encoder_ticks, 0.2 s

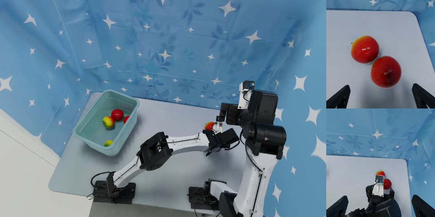R joints -6 66 112 -85 -2 -3, 231 -249 418, 76 -4 -64, -4 -100 1, 94. L joints -69 130 110 -37 -28 -51, 278 -268 103, 62 -28 -74, -24 -96 17, 93. Camera -170 13 971, 57 1 -82, 6 -100 3
1984,2804,3320,1076,2026,2015,94,1263,3532,3304,1628,1728,1473,93

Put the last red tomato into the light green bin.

1984,2804,3320,1076,2026,2015,95,1263,3548,3316,1634,1730,1474,94
